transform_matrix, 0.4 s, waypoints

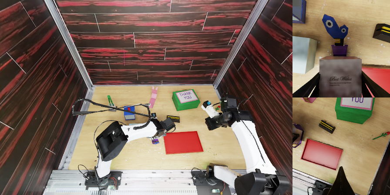R 253 -297 190, 39 17 -91, 37 -93 -1, 0. L 265 4 55, 45 6 -89, 13 -99 0, 78. Camera -123 50 883, 64 1 -77, 0 -100 -1
right matrix: 0.843 0.375 0.386 0.253 0.336 -0.927 0.166 -0.297 0.420 -0.010 -0.908 0.190; gripper: 0.000
left matrix: 0.884 0.133 0.448 0.265 0.120 -0.991 0.059 0.004 0.451 0.002 -0.892 0.055; gripper: 0.078

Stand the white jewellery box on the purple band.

left matrix: 0.879 0.144 0.455 0.263 0.128 -0.990 0.066 0.005 0.460 0.000 -0.888 0.046; gripper: 0.074
